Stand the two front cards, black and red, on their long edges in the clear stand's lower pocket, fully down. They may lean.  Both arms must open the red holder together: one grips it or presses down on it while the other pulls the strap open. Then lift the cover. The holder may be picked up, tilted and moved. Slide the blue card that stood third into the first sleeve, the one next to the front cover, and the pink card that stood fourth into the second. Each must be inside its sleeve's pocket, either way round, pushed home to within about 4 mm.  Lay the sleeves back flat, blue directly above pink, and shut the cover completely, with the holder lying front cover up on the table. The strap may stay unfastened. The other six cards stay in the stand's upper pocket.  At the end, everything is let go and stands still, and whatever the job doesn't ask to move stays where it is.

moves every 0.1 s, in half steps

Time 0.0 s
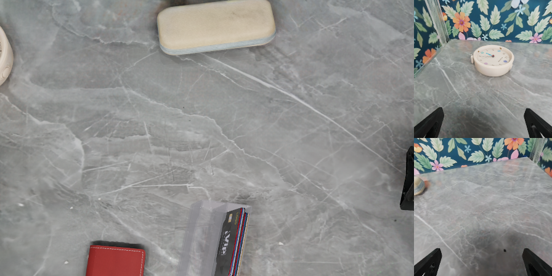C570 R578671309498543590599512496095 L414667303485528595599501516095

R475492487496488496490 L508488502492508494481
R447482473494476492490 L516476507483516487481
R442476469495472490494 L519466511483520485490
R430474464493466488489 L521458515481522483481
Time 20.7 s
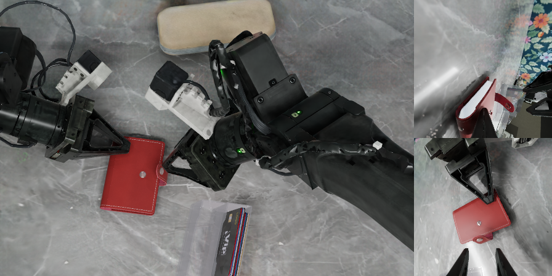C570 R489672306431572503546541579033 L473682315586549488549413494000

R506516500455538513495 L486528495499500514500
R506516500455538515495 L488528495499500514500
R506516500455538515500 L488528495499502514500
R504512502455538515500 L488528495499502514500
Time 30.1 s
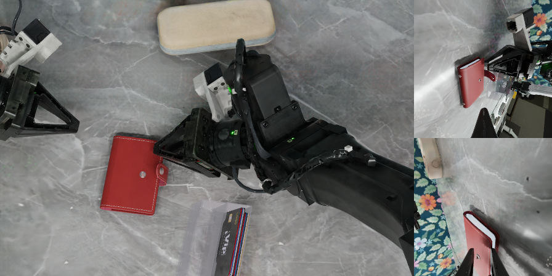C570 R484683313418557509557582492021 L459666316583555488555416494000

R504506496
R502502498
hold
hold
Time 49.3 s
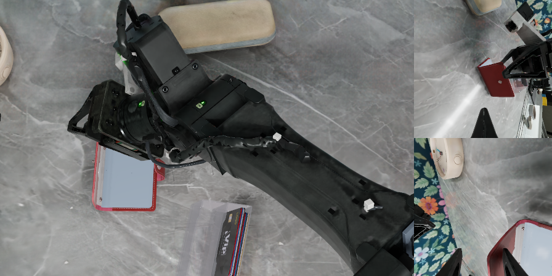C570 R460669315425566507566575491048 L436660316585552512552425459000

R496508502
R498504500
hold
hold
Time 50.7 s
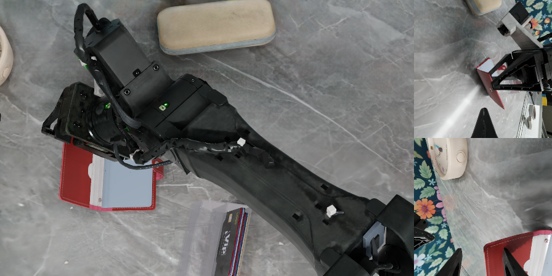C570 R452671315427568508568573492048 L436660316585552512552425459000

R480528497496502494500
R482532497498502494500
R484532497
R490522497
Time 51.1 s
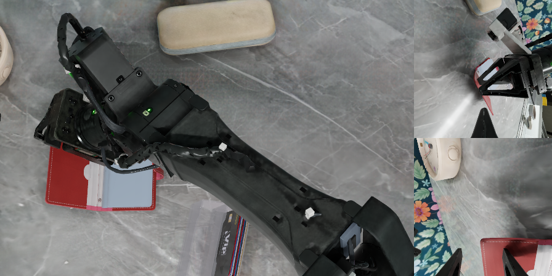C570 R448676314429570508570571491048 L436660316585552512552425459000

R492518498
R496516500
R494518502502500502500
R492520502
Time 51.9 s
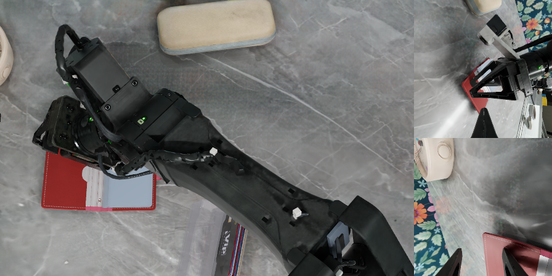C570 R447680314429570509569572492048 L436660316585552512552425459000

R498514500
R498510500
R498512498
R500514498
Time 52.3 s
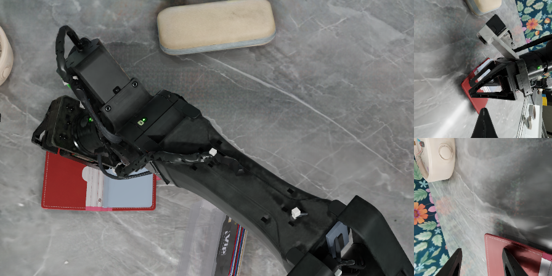C570 R446680315428569509569572492048 L436660316585552512552425459000

R500512498
R500508498
hold
hold
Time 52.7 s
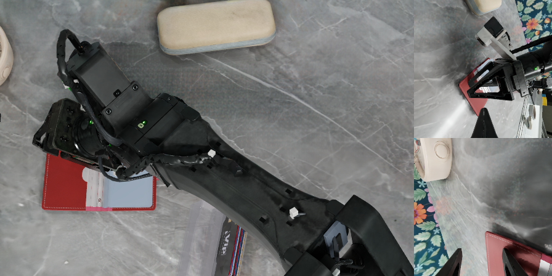C570 R446681314428569509569572492048 L436660316585552512552425459000

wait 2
R494490500
R488480501
R486456501
R486432501
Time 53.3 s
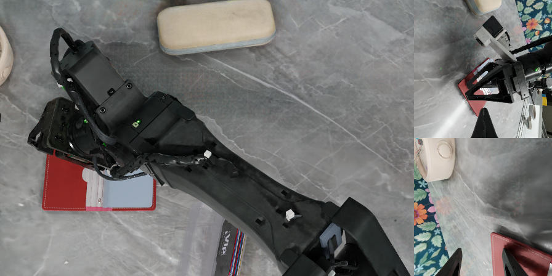C570 R444680314428569509569572492048 L436660316585552512552425459000

R508424492500500496500
R527430486498502494500
R550446475495502488500 L527502486494500502514
R560424471499502490500 L552506471490502503508
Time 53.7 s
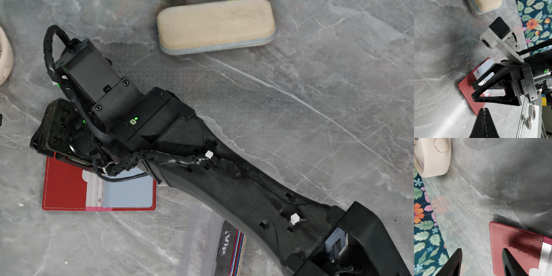C570 R446679312432573507572569490048 L436661316585552512552425460003

R541406486 L550504471490502503505
R549394487508502500500 L552488475496502506500
R561402483508502498500 L545480479500498508500
R565422480504502496500 L539482476500498508500
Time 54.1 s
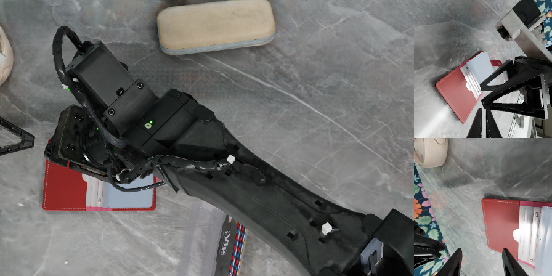C570 R454673306436577506576564488048 L447664310585553504551421466006

R569420478506502494493 L546486475497498510509
R573422478506502494493 L554490475495498510509
R571430482506502494500 L545492477496498508505
R577432480506504494500 L547492477496498508506
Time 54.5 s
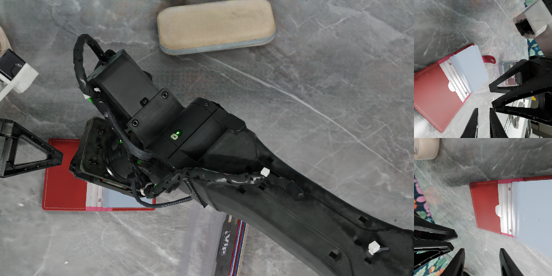C570 R463668301440580506579560487042 L456665304583556500553421470016

R581436479506504492500 L549492477496496508506
R573444480504504492500 L541494478496496508500
R575442478504502492492 L547492477496496508506
R582446475505502490492 L551492477496496508506
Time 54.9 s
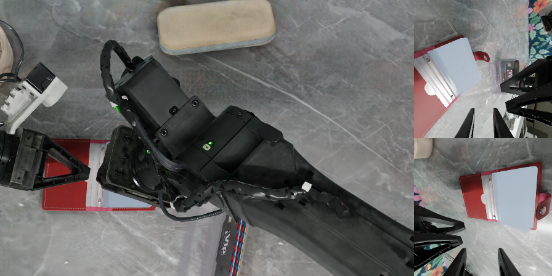C570 R473665297444582507581556486036 L464666300581558496555421474024

R578454474503502490500 L541492478496496508500
R582456473503504490500 L547492479496496508506
R584458471503504490500 L551494477496496508506
R578464472501502490500 L543494478498496506500
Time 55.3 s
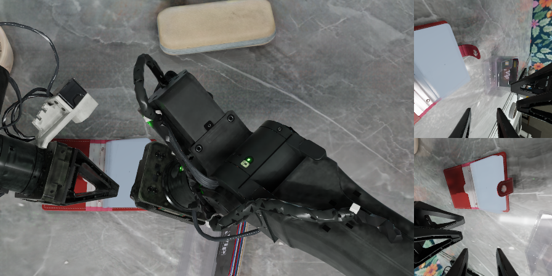C570 R483663291449586506584552484034 L473667294579560491557421479031

R580466472501502490500 L549492477496496506500
R586468471503502488500 L551492479496496506500
R580474468501502488500 L543492482498496506500
R580476468501502488500 L547494479498496506500
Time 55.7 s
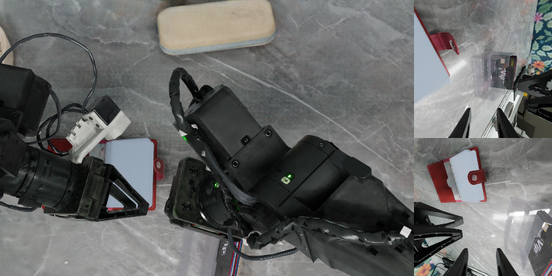C570 R493662287453588507587547483034 L481668289578561486559421483031

R576478470501502490500 L543494480498494506500
R580484468501502488500 L543492482498494506500
R572486472501502488500 L539490488500496504500
R559486477500502492500 L531490492500496502500
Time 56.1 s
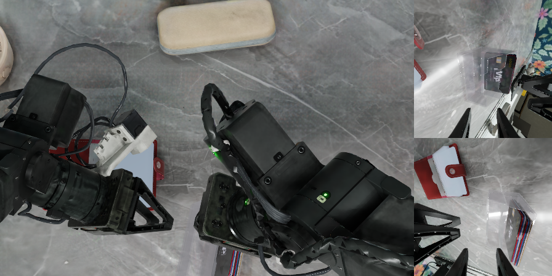C570 R502663282458590507589543482034 L488669285576563483561422487031

R551488481500502492500 L522490495
R547490485500502494500 L516490495502496502500
R541488486 L514490497504496502500
R537486488500502496500 L512488497504496502500
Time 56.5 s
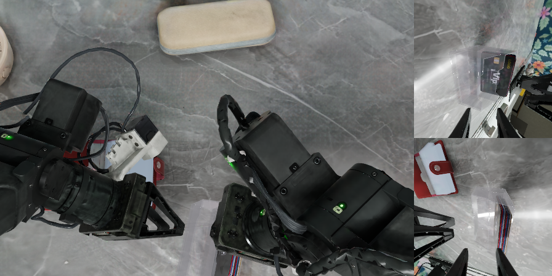C570 R507665280461592506590540481034 L492670283575563481562422490031

R535484490 L512488499506496502500
R533484490502500496500 L512488499506498500500
R535484488 L512486499506498500500
R529482492 L508486500508498500500
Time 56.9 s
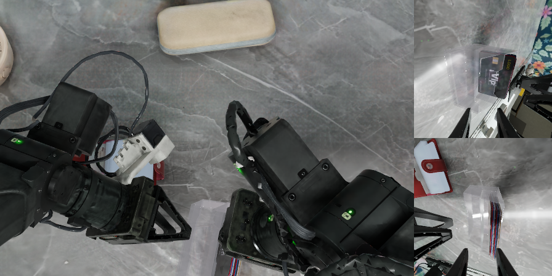C570 R509665279462592506590539481034 L494670282575563480563423491031

R524480495 L504486502508498500500
R522482497 L502486504508498498500
R520482495 L500486506508498498500
R520482495 L500486504508498498500
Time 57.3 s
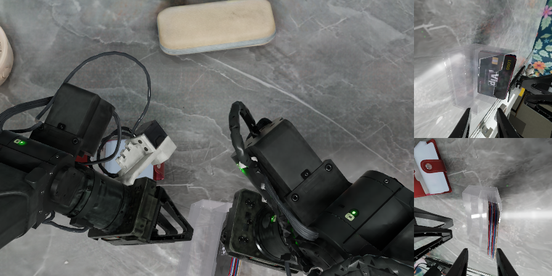C570 R509665279462592506590539481034 L494670282575564481563423491031

R518480495 L500486504508498498500
R516482495 L500486504508498498500
R512490495 L500490506506498500500
R506498496 L500496504
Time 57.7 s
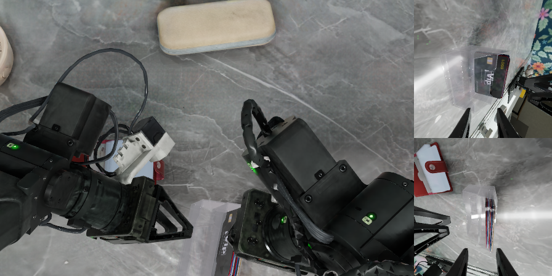C570 R511663279462592507590539481034 L494668283575564483563423489031

R502502498
hold
hold
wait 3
R496518504500502500500 L504518500
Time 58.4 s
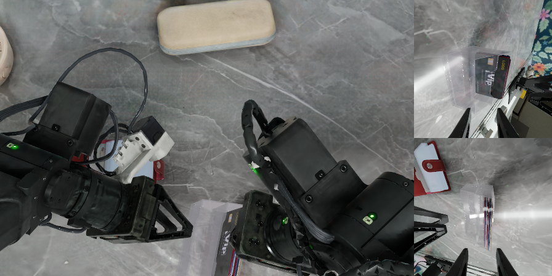C570 R512663278462592507590538481034 L494668283575564484563423489031

R492536508 L508532500
R490548507 L510548503500502500500
R490550507 L510554505
R488538507 L508550504
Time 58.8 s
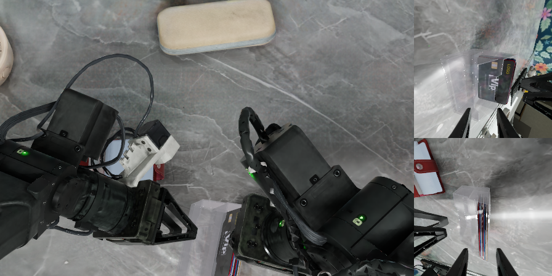C570 R512668279463593507591538481034 L495672283575564484563423488031

R486532507 L504548502
R486532507 L504542502
R490532505 L502538504
R492532504 L500538502
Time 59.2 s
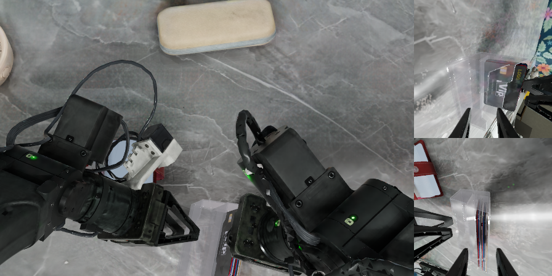C570 R511670280463592508590538481034 L496675283575564484563423487031

R492530504 L498538500
R492528502 L498536498
R492530502 L498532500
R492532502 L498526500
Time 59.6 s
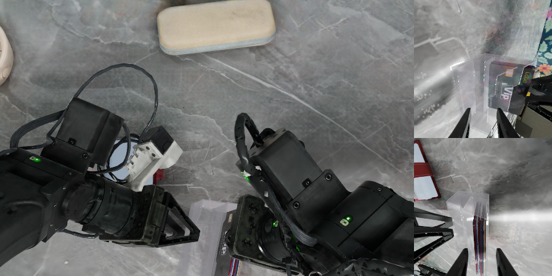C570 R511673280462592508590539481034 L496677283575564485563423487031

R492530502 L498522500
R494526500 L498522498
R494520500 L498522498
R494516500 L498518498
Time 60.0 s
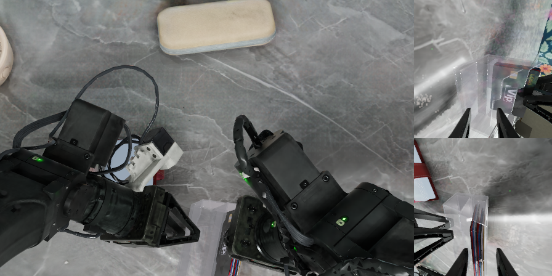C570 R511674280462592508590539481034 L496679283575564484563423488031

R494514498 L498512498
R496516498 L498504500
R496514498
R496510496
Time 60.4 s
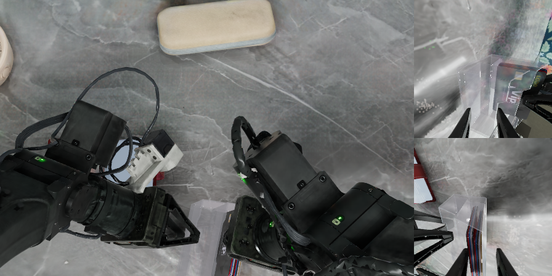C570 R510676280463592508590538479034 L496680283575564483563423488031

R496502498
hold
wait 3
R506502498
R512504497
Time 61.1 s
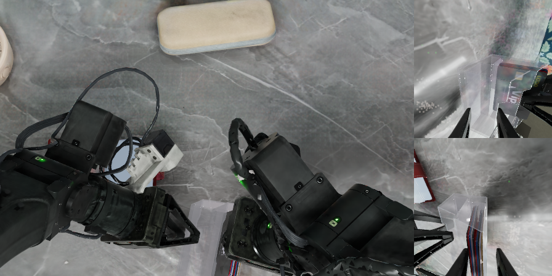C570 R510677280463593507590538479034 L496680283575564483563423489031

R518506497
R520504499
R514494501
R512492501
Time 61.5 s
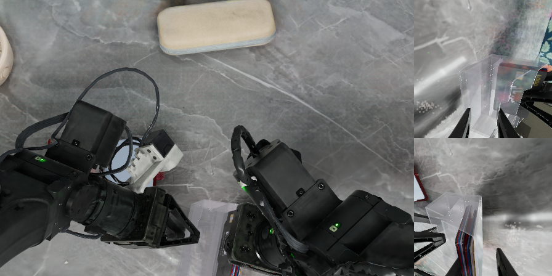C570 R511679279463593507590538480034 L496680283575564483563423489031

R514488501
R514488501
R516482499
R518478499
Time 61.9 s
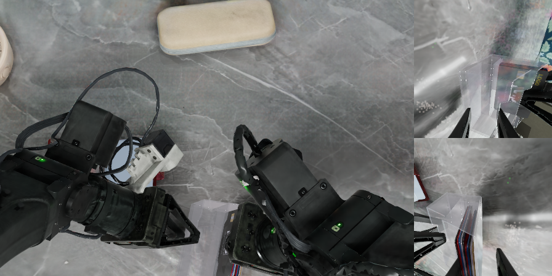C570 R511678279462592507590538480034 L496680283575564483563423488032

R518474497
R518476495
R518476493
R518474495
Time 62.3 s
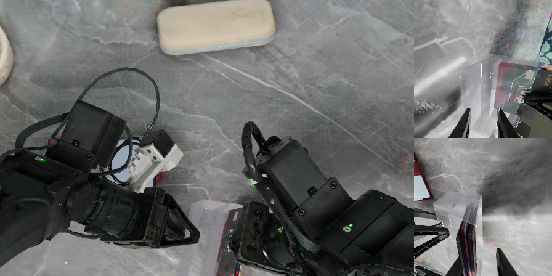C570 R512676279462592508590539480034 L496680283575564483563423488032

R518472495
R518472495
R516476497
R514480499
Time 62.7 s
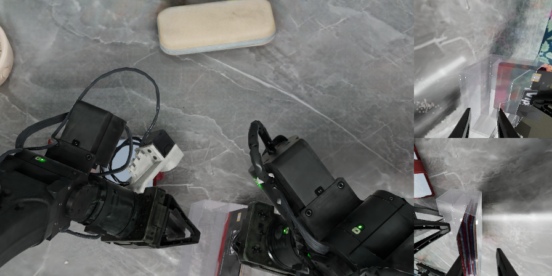C570 R513674278461592507590539481034 L496680283575564483563423488032

R512482501
R512484501
R510486501
R508492498
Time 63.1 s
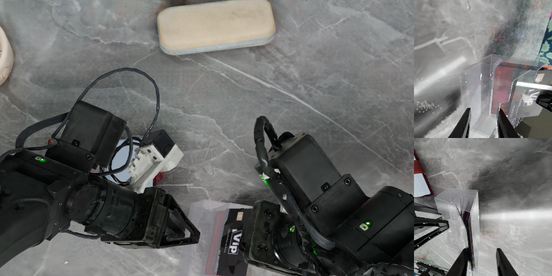C570 R515672278463593506590538480034 L496680283575564483563423488032

R500494502
R496496504
R496498506
R494498506
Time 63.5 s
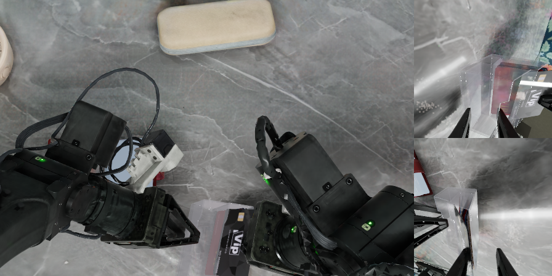C570 R516672278463593506591537480034 L496680283575564483563423488032

R494498506
R494498506
R494498504
R494500504
R494500504
R496500504
R496500502
hold
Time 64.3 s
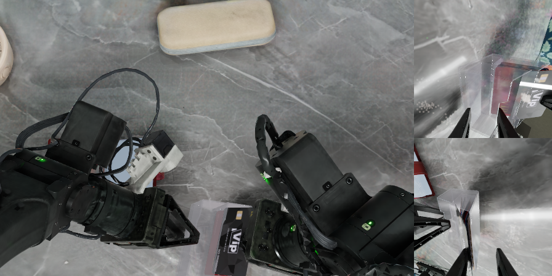C570 R515672278463593507590538480034 L496680283575564483563423489032

hold
hold
hold
hold
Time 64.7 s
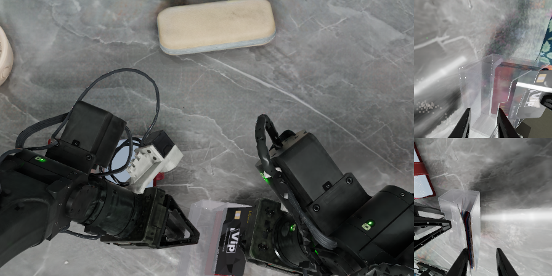C570 R515671279462592508590538480034 L496680283575564483563423489032

hold
R498500500498502500490
R496498500498502500490
R494498500498502500488
R496500500498502498493
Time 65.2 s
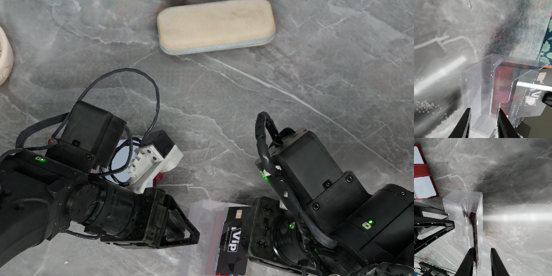C570 R514671279461592508590539480019 L496680283575564483563423489032

R496502500498502498490
R494502498496500496493
R492504498496500496493
R490502495
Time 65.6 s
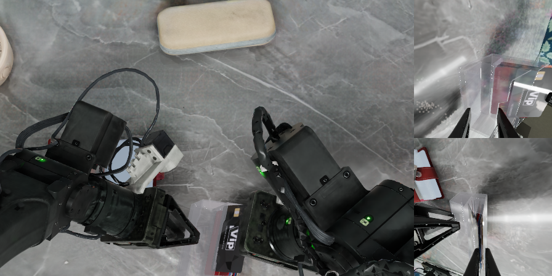C570 R513669281461592509589540480007 L496680283575564483563423489032

R490504493496500496492
R488504493494500496494
R490504493494500496500
R496506494494500496500
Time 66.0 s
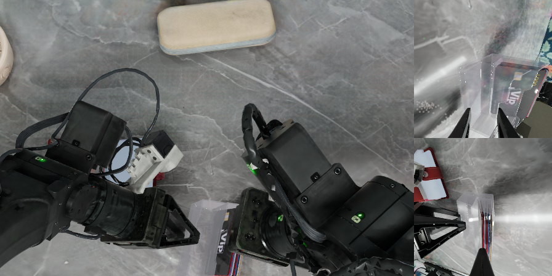C570 R511668281461591509589541480000 L496680283575564483563423489032

R501504490494500494500
R501504490494500494500
R503492490496500496500 L500476500
R507486490496500496500 L500456500
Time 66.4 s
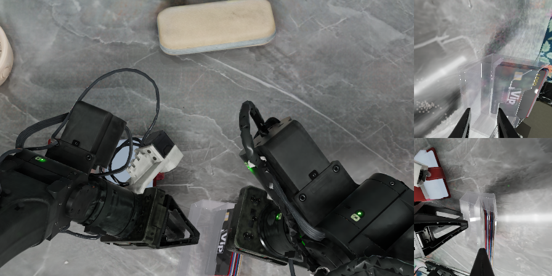C570 R511667281461592509589540480000 L496680283575564483563423489032

R513474489494500496500 L488438503
R517462489 L477422509
R515454489 L465420512504502496500
R513454487498500496500 L453428513
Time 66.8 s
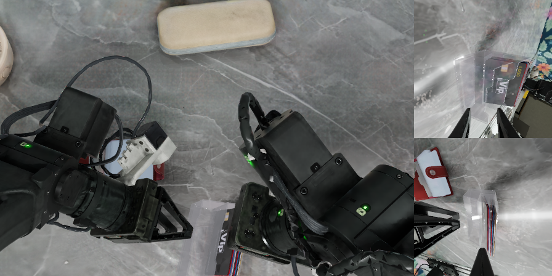C570 R511662281462592508590539479000 L492674284574565482564424490032

R497462490497500490500 L466448504
R484474495495500486500 L482462493
R484488495495500486500 L499466490502504496500
R486514491491500483500 L502464494504502494500
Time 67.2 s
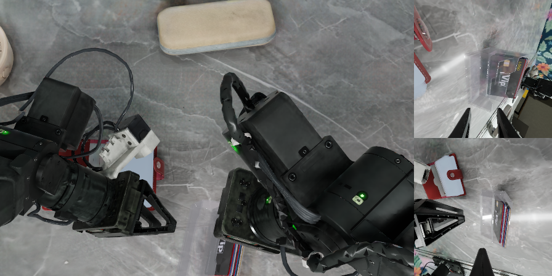C570 R507655282463593510591538481000 L488673285574565482565424491032

R495528488489502481500 L504464498506502494500
R492524492491502483500 L504464500506502494500
R494518494495502488500 L504470500504502494500
R496518492494502492500 L504480500
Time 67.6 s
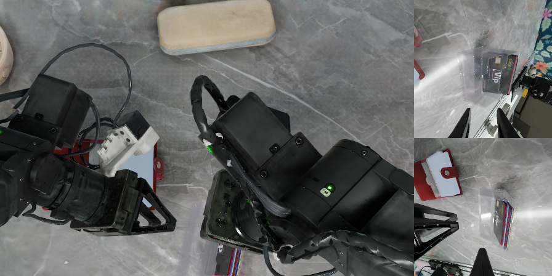C570 R505658282468594507592533480000 L489669285574565483564424488032

R496520494496502494500 L502492500
R494524494496500494500
R490524495496500494500
R492522498496500494500
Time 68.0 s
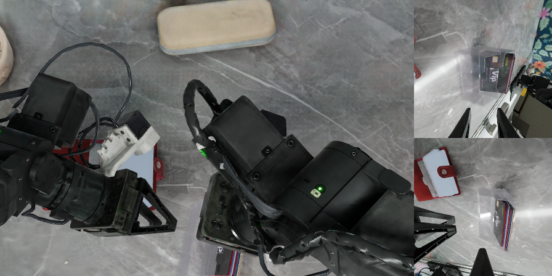C570 R505659282469595506593531479000 L489668285575564482563423488032

R496516498
R498510498
R498508498
R498506498
R498506498
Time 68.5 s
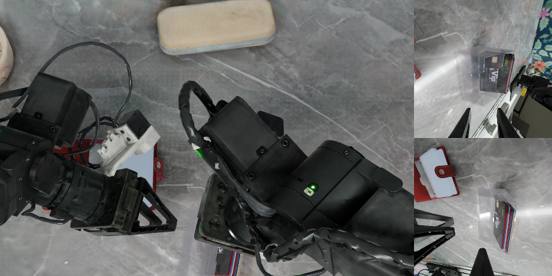C570 R504660282470595506593531479000 L489668285575564483563423488032

R498506498
R500508496
R502506498
hold
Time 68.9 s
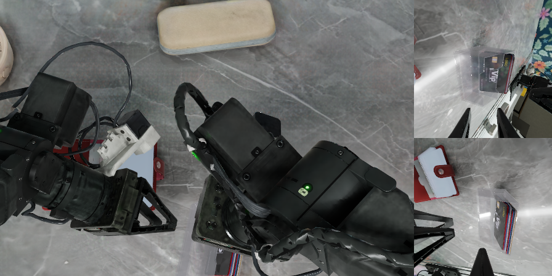C570 R504661282471595506593530479000 L489668285575564483563423488032

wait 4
R518508495500500504515 L510514499
R532516494501500510515 L520526495
R547522491503500514526 L526538493
R548510493507498520515 L533552488
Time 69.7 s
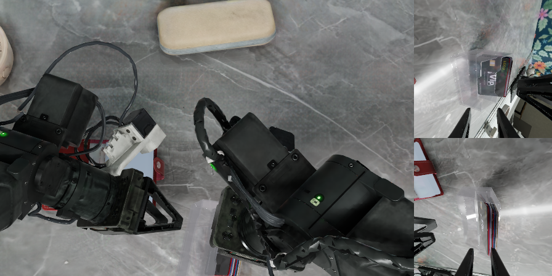C570 R510667279472596504593528477025 L491669285576563484562423486032

R522504505511498523509 L531560488
R498512508511496519500 L529564492496496504500
R488510507507494514500 L516556493494496504500
R486514505505496510500 L508552494494496506500
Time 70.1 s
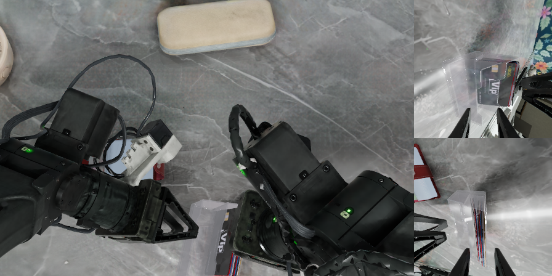C570 R512669280467594507591534477030 L496673284576563483561422486032

R486518505504496508500 L500548498496496506500
R488526501502496506500 L498550496496498506500
R494530500 L496554492494498506500
R496526500 L496550492494498506500
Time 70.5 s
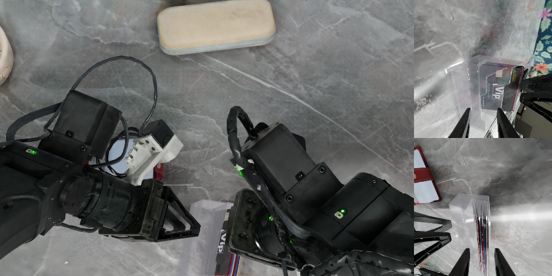C570 R511671281465593508591536478030 L496675284577562484561422486032

R496522498 L496544492494498506500
R494522498 L496536492494498506500
R496520496 L496534492494498506500
R496522496 L495534490494498506500
